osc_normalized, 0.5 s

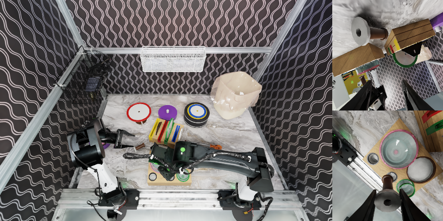R 91 59 174, 14 20 -97, 72 -69 -4, 40. L 263 257 120, 8 -90 -43, 92 -9 37, 53. Camera -130 56 870, 63 1 -77, 1 -100 -1

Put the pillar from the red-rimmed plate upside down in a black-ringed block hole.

[-0.003, -0.001, -0.112, -0.007, 0.002, -0.002, 1.00, -0.003, 0.000, 0.001, 0.000, 0.000, 0.000, -0.16]
